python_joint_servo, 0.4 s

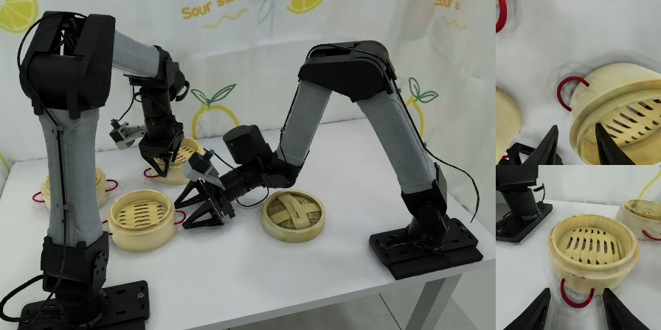R joints 54 124 47 50 -43 -19, 176 129 28, -17 93 -33, 98 18 -1, 61. L joints -27 111 79 -58 1 -90, 318 150 48, 0 -1 -100, 90 -45 1, 45. Camera -422 148 595, 77 -20 -60, -25 -97 0
right.servo_j([0.943, 2.165, 0.823, 0.878, -0.754, -0.329])
right.gripper.move(0.061)
left.servo_j([-0.468, 1.935, 1.381, -1.010, 0.013, -1.578])
left.gripper.move(0.045)

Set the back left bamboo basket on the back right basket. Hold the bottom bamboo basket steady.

right.gripper.move(0.057)
left.servo_j([-0.472, 1.937, 1.383, -1.011, 0.004, -1.582])
left.gripper.move(0.000)
